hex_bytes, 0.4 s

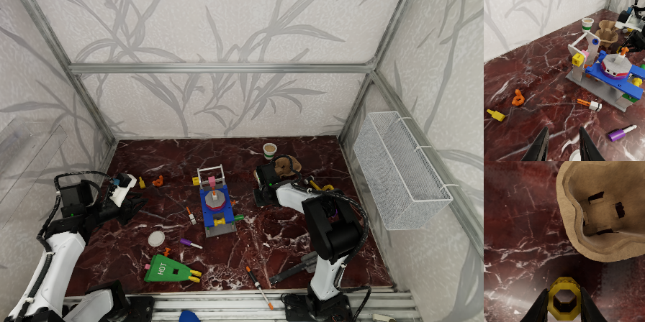R 86 854 509, -12 88 46, 96 -1 26, 32. L -326 690 404, 56 50 66, 77 0 -64, 31. Camera 892, 0 78 63, 100 0 0

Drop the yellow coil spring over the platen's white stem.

9A44F551888A7FB742FFF800800800800800800A9C
